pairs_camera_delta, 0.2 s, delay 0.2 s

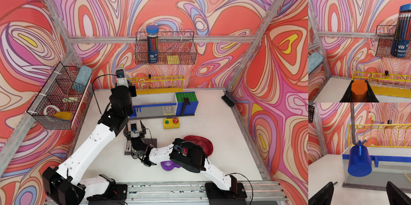R -119 123 850, -19 -80 57, 98 -15 12, 78. L -145 -107 675, -18 -76 62, 98 -15 11, 17. Camera 891, 0 -64 -77

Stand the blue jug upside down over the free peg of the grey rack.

R: position x=-6 y=-30 z=+17 rotation rx=+0.1 ry=-2.0 rz=-0.8 grip=-4 | L: position x=+1 y=+0 z=+2 rotation rx=-0.4 ry=-0.1 rz=+0.2 grip=-17
